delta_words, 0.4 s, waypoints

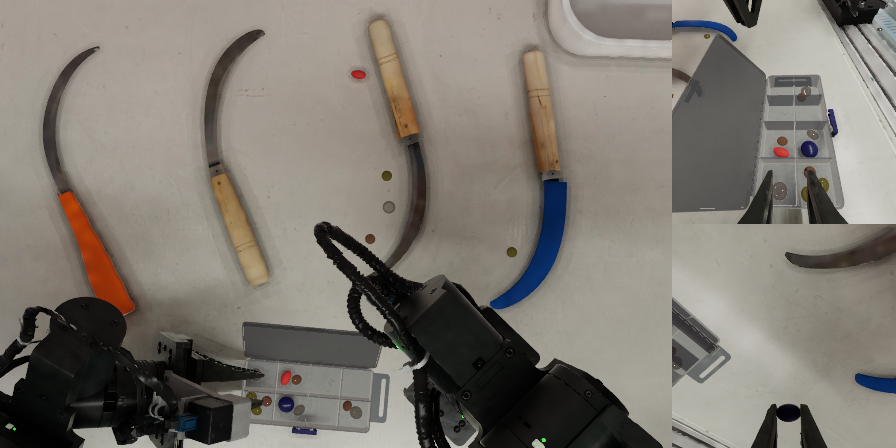R 127 610 -84, -5 100 7, 69 -2 73, 15. L -64 643 -121, 88 47 -6, -8 3 -100, 24. Camera 676, 3 100 7, 100 -4 0

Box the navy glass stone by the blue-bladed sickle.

R left 45 up 5 near 30 tipaway 6 cw 18 tipleft 4 close 6 L left 1 down 2 near 1 tipleft 1 open 1
